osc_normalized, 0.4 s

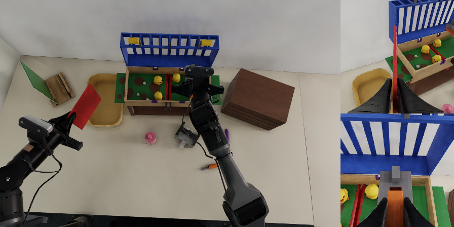R 524 -93 302, 76 4 -64, 5 -100 -1, 16. L 355 270 360, 83 -36 -43, -39 -92 1, 4. Camera 195 -3 1002, 28 -2 -96, 5 -100 3

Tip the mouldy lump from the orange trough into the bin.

[0.003, -0.001, -0.011, 0.001, -0.004, 0.000, 1.00, 0.322, -0.185, 0.008, -0.003, -0.001, -0.156, 1.00]
